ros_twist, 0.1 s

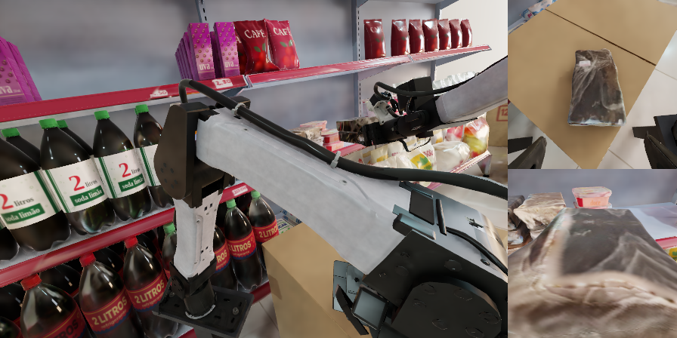R 496 -87 656, 79 53 -31, 56 -83 -1, 70. L 24 -58 522, 76 -6 -65, -8 -100 -1, 92. Camera -252 -8 827, 87 40 -30, 36 -92 -18

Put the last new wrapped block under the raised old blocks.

right_twist: {linear: {x: 0.000, y: 0.000, z: 0.000}, angular: {x: 0.00, y: 0.00, z: 0.00}}
right_gripper: {position: 0.030}
left_twist: {linear: {x: 0.030, y: 0.021, z: -0.070}, angular: {x: -0.02, y: -0.01, z: -0.08}}
left_gripper: {position: 0.092}
